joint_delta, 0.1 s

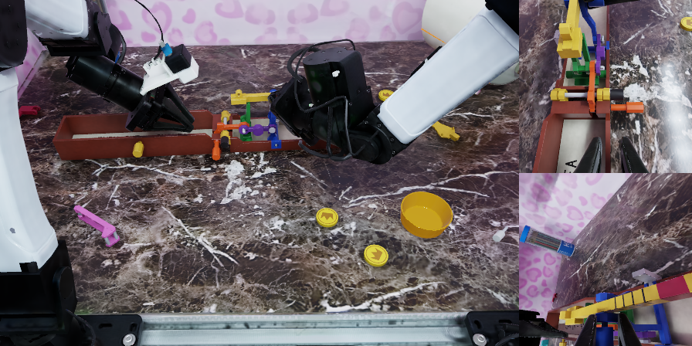R joints 45 109 47 41 15 64, 376 21 100, 81 47 -36, 0 -61 -80, 17. L joints 0 112 73 -48 50 88, 353 179 77, 3 -76 -64, -100 -3 0, 19. Camera -219 45 540, 70 1 -72, 0 -100 -2

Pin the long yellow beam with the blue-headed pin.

R500500500500500500495 L489509487534495482499
